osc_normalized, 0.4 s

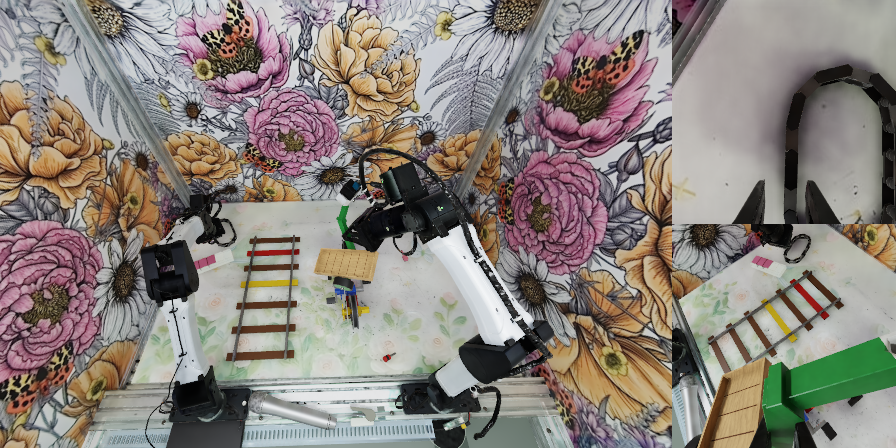R 293 -64 368, 28 68 -68, 83 -53 -19, 14. L 560 443 32, 42 23 -88, 48 -88 0, 26. Camera -98 -26 885, 63 -1 -77, -3 -100 0

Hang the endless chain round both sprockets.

[0.000, 0.000, 0.000, 0.000, 0.000, 0.000, 1.00, 0.033, 0.016, -0.054, -0.006, -0.005, 0.006, 0.46]
